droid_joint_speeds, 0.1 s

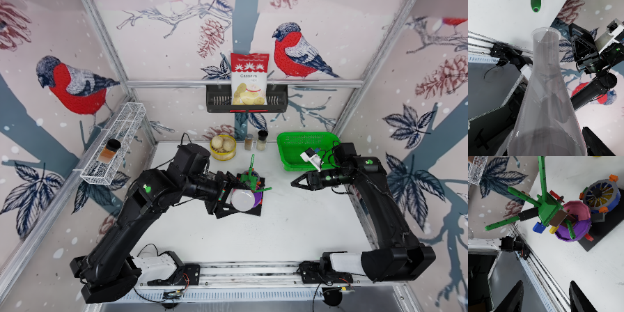R joints 1 77 85 -81 -55 -15, 243 -166 303, 15 82 -55, 48 -55 -68, 46. L joints -44 70 103 -72 37 -97, 124 47 416, 2 -86 -51, 57 -41 71, 66. Camera -127 74 901, 65 -1 -76, -1 -100 1

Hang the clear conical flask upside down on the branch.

[0.00, 0.00, 0.00, 0.00, 0.00, 0.00, 0.51, 0.07, 0.03, -0.06, 0.04, 0.07, 0.07, 0.74]
